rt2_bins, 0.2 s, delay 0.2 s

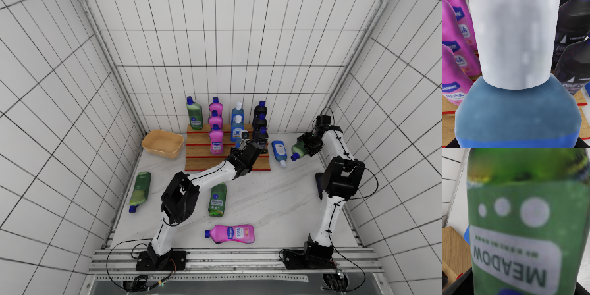R 523 -404 123, 41 8 -91, -76 -53 -39, 73. L 449 -52 196, 89 -2 -46, -3 -100 -2, 72. Camera -120 54 889, 64 0 -76, 0 -100 -1

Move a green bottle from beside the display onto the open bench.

0 115 135 127 126 128 157 90 140 129 128 128 113 130 97
